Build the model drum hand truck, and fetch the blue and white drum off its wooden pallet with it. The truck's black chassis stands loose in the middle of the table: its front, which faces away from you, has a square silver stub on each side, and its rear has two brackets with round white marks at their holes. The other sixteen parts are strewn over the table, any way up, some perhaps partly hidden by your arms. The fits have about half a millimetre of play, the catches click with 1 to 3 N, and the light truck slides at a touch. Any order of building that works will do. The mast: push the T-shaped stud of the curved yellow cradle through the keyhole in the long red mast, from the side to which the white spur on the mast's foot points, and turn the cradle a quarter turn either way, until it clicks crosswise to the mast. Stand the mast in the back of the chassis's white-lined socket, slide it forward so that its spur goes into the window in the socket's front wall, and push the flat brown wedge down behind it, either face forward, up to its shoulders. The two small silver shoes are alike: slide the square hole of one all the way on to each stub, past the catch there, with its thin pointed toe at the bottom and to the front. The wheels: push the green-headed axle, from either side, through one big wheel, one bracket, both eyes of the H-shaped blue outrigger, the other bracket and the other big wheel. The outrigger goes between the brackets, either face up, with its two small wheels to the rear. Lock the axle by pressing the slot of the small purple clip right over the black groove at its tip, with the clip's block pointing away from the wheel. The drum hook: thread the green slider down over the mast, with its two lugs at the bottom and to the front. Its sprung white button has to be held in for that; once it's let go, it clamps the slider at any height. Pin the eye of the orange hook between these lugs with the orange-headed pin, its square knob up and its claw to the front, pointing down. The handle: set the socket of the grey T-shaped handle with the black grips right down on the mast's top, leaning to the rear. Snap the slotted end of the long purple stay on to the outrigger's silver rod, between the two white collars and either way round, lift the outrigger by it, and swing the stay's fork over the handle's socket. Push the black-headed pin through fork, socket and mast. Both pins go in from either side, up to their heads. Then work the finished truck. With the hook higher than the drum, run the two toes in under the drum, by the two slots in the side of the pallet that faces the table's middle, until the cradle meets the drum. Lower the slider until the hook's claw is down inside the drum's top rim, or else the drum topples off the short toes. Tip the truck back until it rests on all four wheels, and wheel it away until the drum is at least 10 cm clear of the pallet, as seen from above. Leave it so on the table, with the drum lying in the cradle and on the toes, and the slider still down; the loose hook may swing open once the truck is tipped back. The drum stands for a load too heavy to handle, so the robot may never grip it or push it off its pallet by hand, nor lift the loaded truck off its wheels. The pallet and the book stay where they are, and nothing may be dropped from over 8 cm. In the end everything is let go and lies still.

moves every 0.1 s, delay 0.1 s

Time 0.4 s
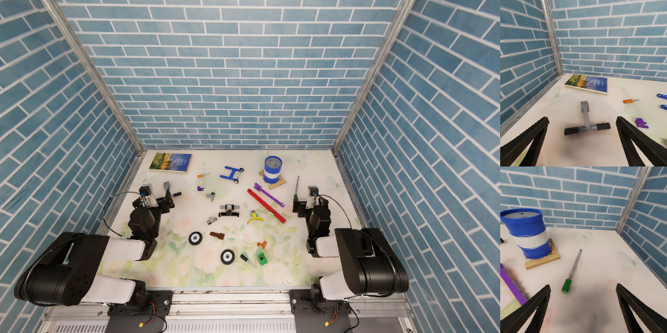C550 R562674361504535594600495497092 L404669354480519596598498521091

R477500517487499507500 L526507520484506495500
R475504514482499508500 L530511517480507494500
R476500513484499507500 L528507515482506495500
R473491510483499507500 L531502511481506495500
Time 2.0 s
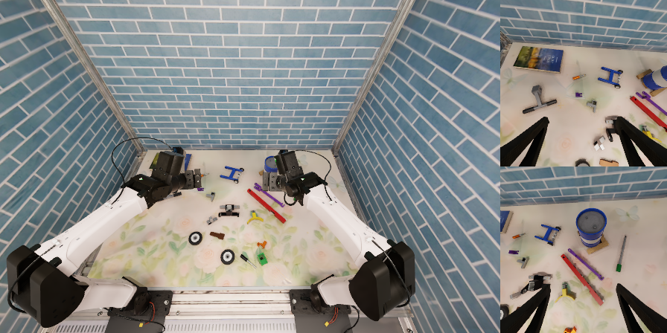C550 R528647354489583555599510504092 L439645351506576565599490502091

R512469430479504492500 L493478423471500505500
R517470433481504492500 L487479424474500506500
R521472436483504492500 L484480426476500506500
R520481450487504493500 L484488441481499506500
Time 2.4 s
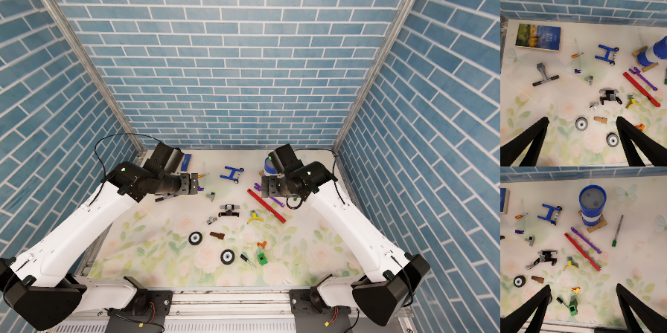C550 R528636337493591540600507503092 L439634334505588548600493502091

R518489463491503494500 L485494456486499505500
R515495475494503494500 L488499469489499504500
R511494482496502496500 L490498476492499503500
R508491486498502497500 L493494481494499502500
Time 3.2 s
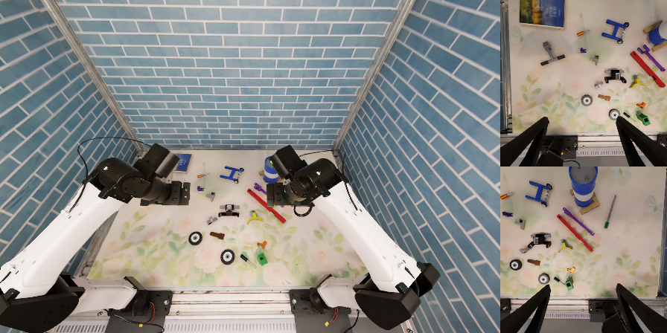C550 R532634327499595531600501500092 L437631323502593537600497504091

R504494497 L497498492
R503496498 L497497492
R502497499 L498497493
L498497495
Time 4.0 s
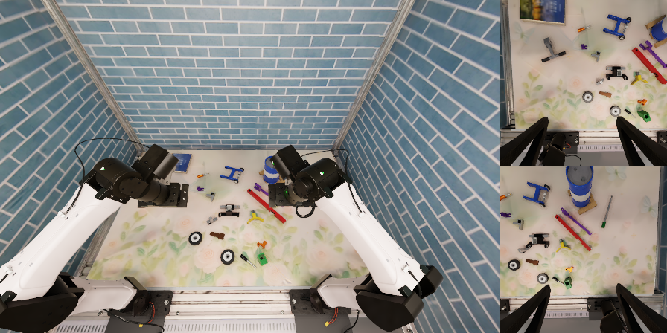C550 R533632327500595532600500499092 L436631321501594535600498504091

hold
R496503504 L501502504499497499500
R493506507502500499500 L503505508498495497500
R485512516504499498495 L507511516496489495493
R478518524506499498495 L512519524493485493493
R473526531507500497493 L514526532491480491490
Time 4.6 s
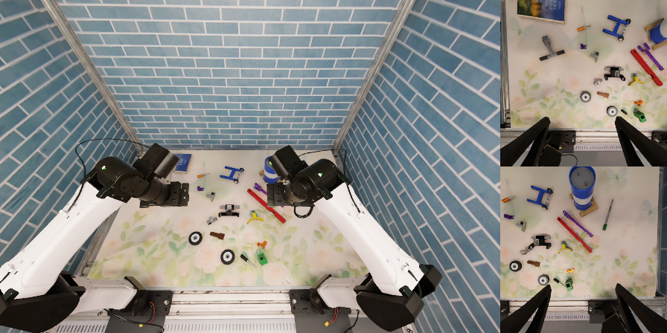C550 R530633329500593536600500501087 L438632323502595532599494510085

R470530534508501496495 L515528535491478490494
R477523527507501498500 L511519526494483492500
R476522526509501498495 L511519526495483491494
R474522527510501499495 L511521527494481491494
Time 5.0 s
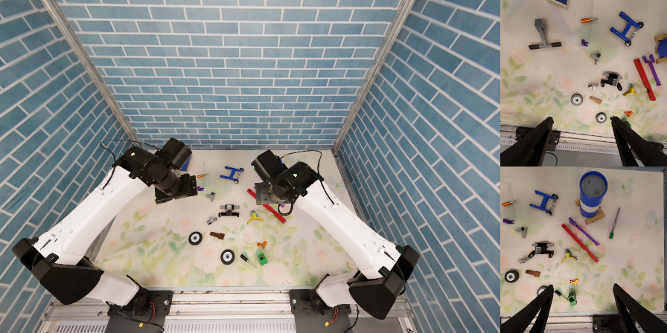C550 R521640336502590543600497502080 L442639331505597524594488531075

R478520522508501498500 L508518524495484493500
R475525522508501498495 L508524527493482493494
R473527523509502498495 L508527527492480492494
R478523518508502499500 L505521523494484493500
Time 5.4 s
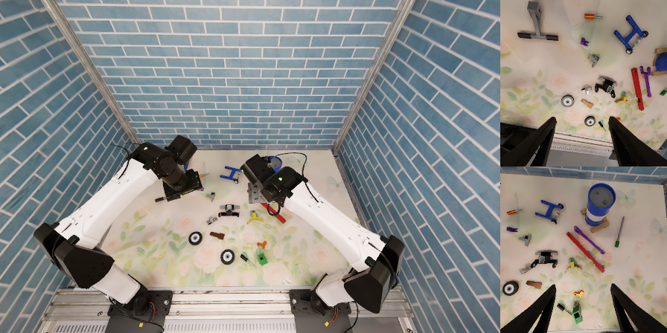C550 R513645341503587549600495503074 L445645338508598518587484547068

R475526518508502499495 L505527524493483493494
R474527518510502499500 L506529525492481493494
R478523515509502499500 L504524522493484494500
R475528514509502499500 L504529524492482494494
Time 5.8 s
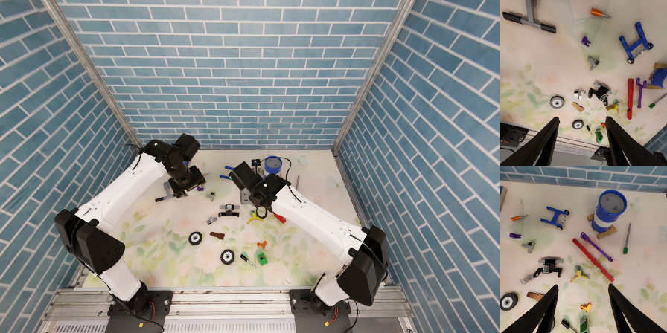C550 R507651344503583555600494503069 L447651344511598514578483560062

R473529514511502500500 L503531524492480493494
R478524512509502500500 L502525520493484495500
R476529509510502500491 L501531522492483495494
R474529509512502501491 L501533522491481494494
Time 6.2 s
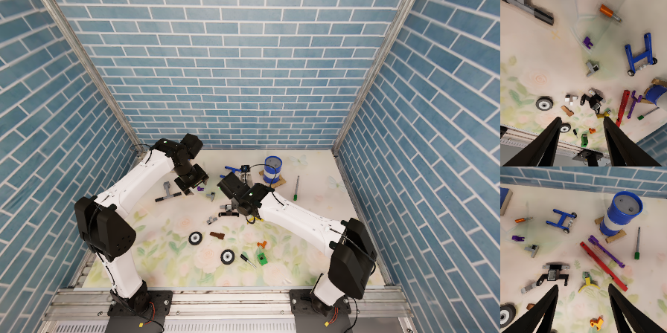C550 R499657346503579562600494502065 L449658349514599510567483572054

R479525507510502501500 L500528519492484495500
R477529504510502502500 L499533519491482495494
R476529504512503503500 L499535520490480494494
R481525503511503502500 L499529517492484495500
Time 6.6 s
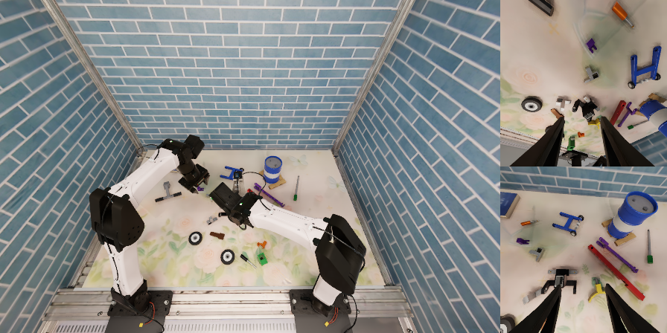C550 R491665345502572570600496502061 L450666356519598505551486585046

R480529499511502502491 L497533517491483495494
R482526498512503503491 L497533515490483496494
R484525497511503503500 L497531514491484496500
R485525496510502503500 L496531512491485496495
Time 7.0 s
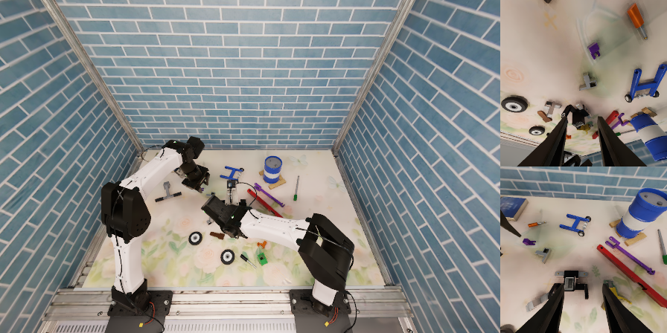C550 R485671343500566575600497503053 L450672360522598502539490591040

R490522497509503503500 L496528509492487497495
R493519498508503503500 L496525508492488497500
R494517498507503502500 L496524507493490498500
R496516498506503501500 L496522506493491498500
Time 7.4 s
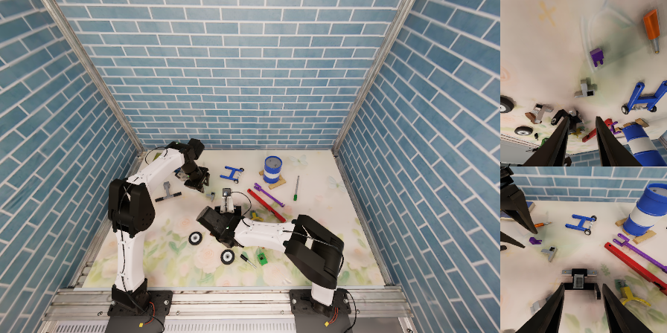C550 R481675342498560580600501502053 L450677363525597500529493596036

R498515498505502500500 L495519504494493498500
R500516497504502500495 L495518504495494498500
R501518496504502500495 L495519503494494499500
R500519496504502499500 L495521503494494499500
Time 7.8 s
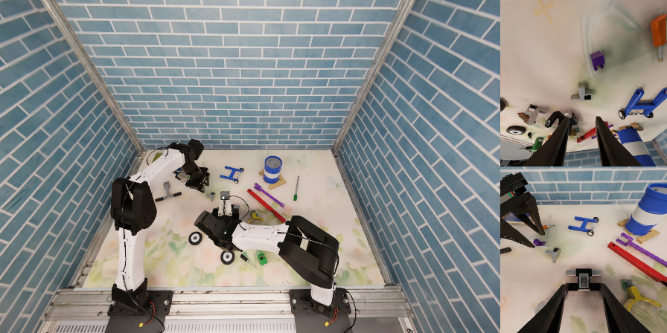C550 R479677341497556583600503501048 L450679364527596499523494597036

R501518496503502499500 L495521502493494499500
R502515498 L495518500494495499500
R505512499 L495515500495497500500
R505512499 L495513500496498500500
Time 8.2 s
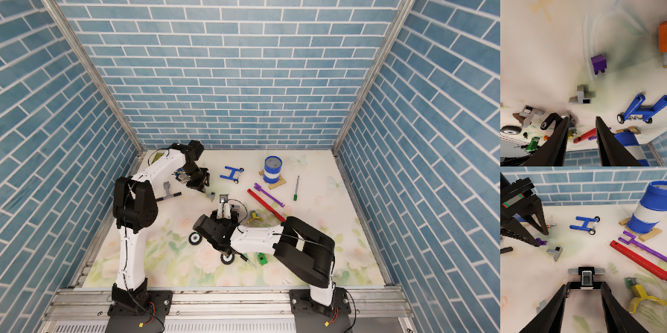C550 R478678340497555584600504501048 L450681365527596498520496598036

R506513499 L495513499496498500500
R506513499 L495513499496498500500
R505512499 L495512499496498500500
R502507499 L497508499
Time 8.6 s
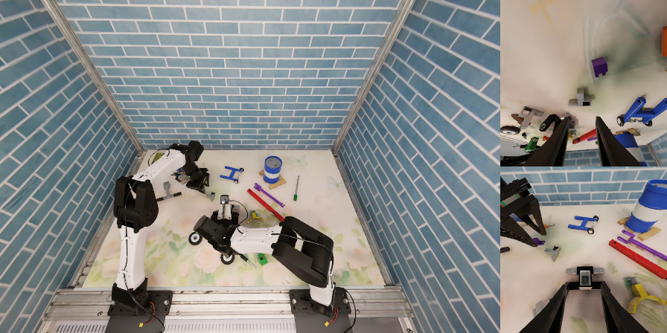C550 R479681340499555584600502500048 L449683365527596496519498598036

L499504498
hold
hold
hold
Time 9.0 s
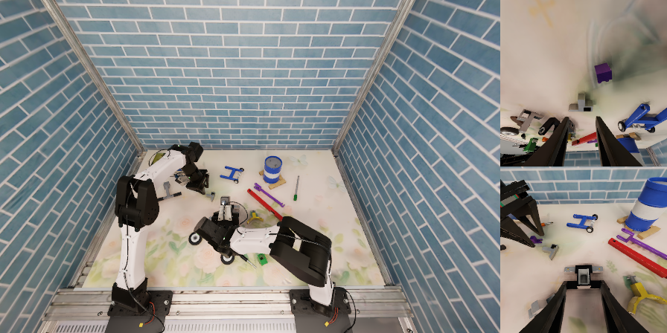C550 R479681340499554584600502500048 L449684365528596495518500598036

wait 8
L500498500
L500498500
R501504504 L502502500
R502508507 L504506499501501500500
R502514511 L504512499
R501517512 L504514501
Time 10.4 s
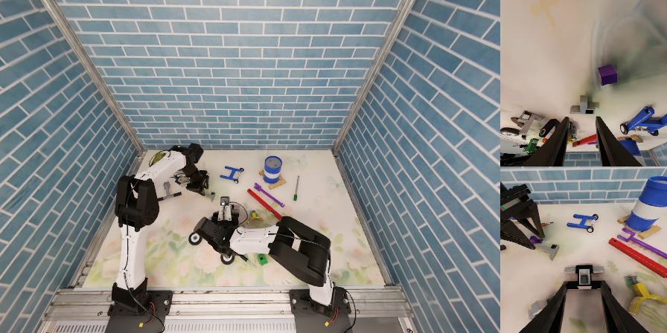C550 R479683341499554584600502500048 L449688364527596493518502598036

R502517513 L505513503
R501511510 L505508505503500500500
R499508508 L505507504503501500500
R498507507 L505507503
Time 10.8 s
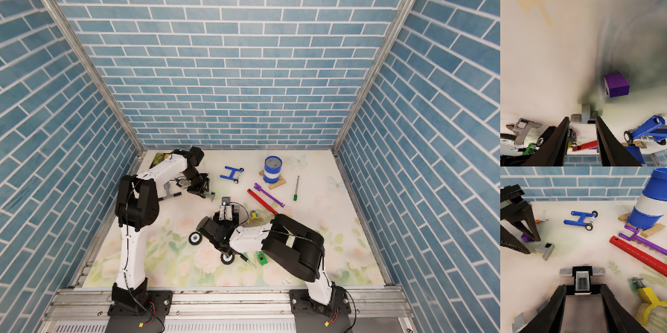C550 R480686343500554584600502499048 L449690364527596494518501598036

R499510508 L504509502
R500511508 L504509503
R500509507 L504507503
R500508506498498500500 L504508503
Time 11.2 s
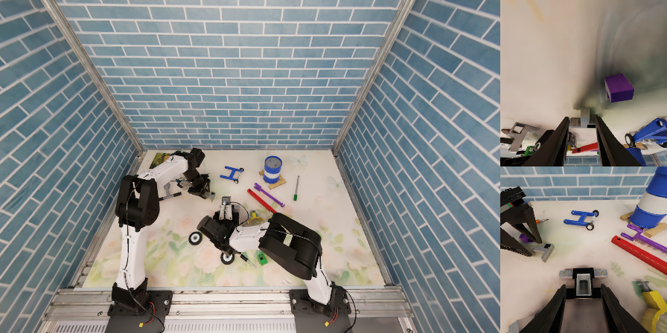C550 R479689344500553585600502499048 L450692364528596495518499598036

R500508506 L503510501
R500507506 L503509501
R500506505 L502508500
R499504503 L502506501
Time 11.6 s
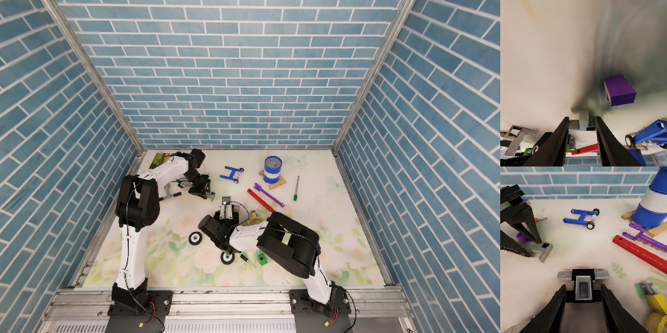C550 R480690345500554584600501499048 L450693364528596496518499598036

R499503503 L502506501
R499503503 L502506501
R500503503 L502506501
R500502502 L502505500
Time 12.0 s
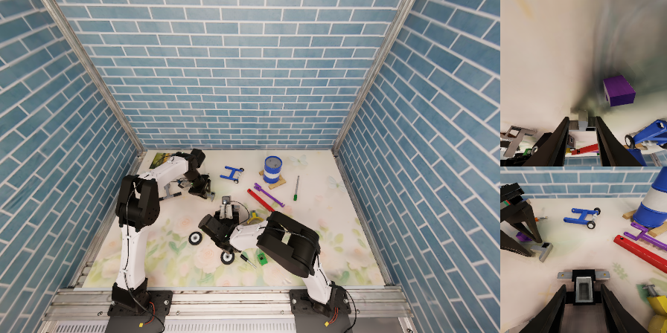C550 R479690346499555584600502500048 L450693364528596496519498598036

L501506500
L500505500
L499505500
L499503500
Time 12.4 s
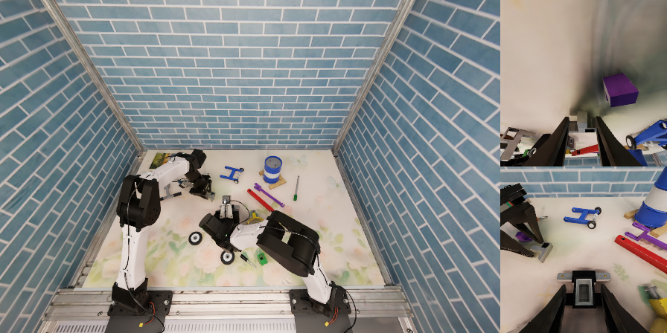C550 R479690346498555584600502501048 L451694364528596495519499598036

hold
hold
R500500499500500500460 L500499501500499500464
R500500499500500500460 L500499501500499500464
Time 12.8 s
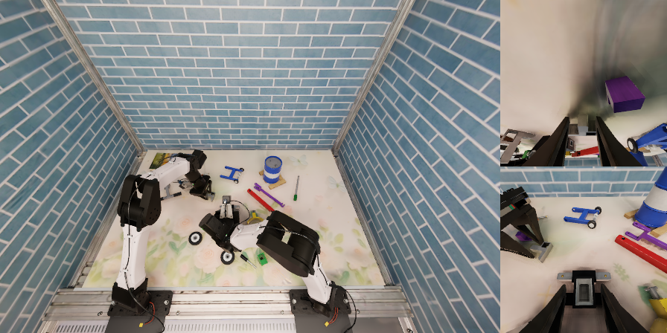C550 R479691346498555584600502501026 L451694364528596496519499598013

R500500499500500500473 L500499500500500500485
R500500499500500500477 L500499500500500500489
R501500499500500500477 L500499500500500500489
R501500499500500500477 L499499500500500500489
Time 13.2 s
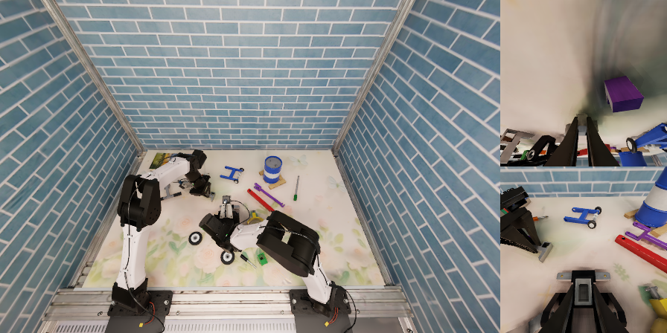C550 R479691346498555584600502501024 L451694364528596496518499598011

hold
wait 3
R500496499 L499494500
R499491498 L498490501
R501484499498498500490 L498484501
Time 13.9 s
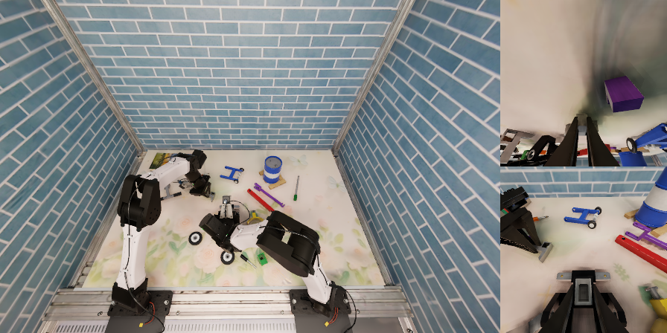C550 R479691346498555584600502501024 L451694364528596495518499598011

R503478500497496501490 L499478501
R504476499493491503490 L499481499
R502474500491487506490 L499484498
R501473501490483508490 L500488496
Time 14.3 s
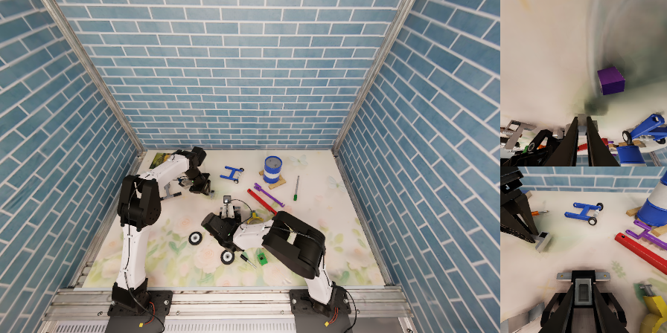C550 R482690345494562578600501507024 L451691365528596495518500598011

R497473502489480510490 L501489497
R493473500489478512490 L506485494503504500490
R490473499489477513490 L509479490506507500490
R488473498489477513490 L516471481509512501490
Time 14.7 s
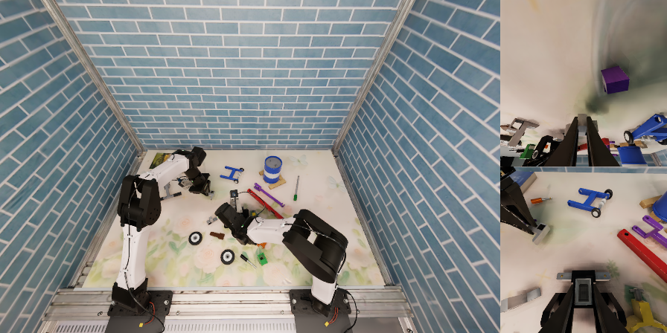C550 R486689345476575562596511524025 L452690362526596493521501598011

R487473498490477513490 L522463475512516501490
R486473498493480512490 L520463482513515500490
R487473497494481511490 L518464483515515499490
R487473496493480511490 L515467480515516500490
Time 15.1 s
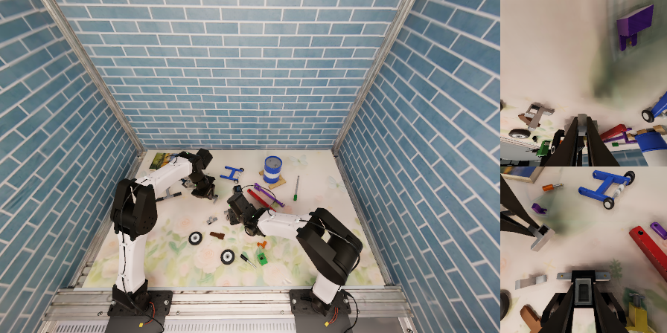C550 R487688344463580548591520537025 L459682353525597497536493593011

R488473498494482511490 L512472481513514501490
R488472498493481512490 L514470479515516500490
R489473497492480512490 L516469477516518500490
R488473496493481511490 L511474478514515500490
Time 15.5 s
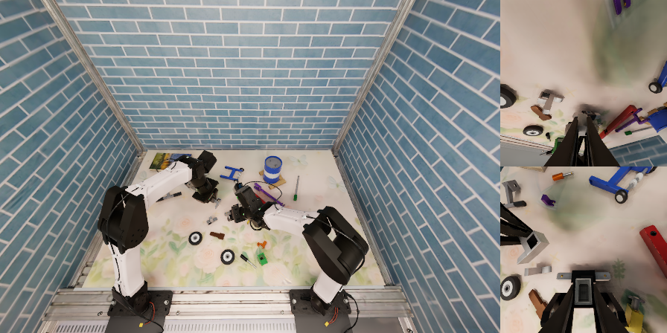C550 R488688345454582535585528544025 L462677345523597502548487587011

R488473494492480511490 L511472478516516499490
R488473494491479512490 L510473476517517499490
R488473498494482512490 L507478479515515499490
R489474500493481512490 L510477480516517499490
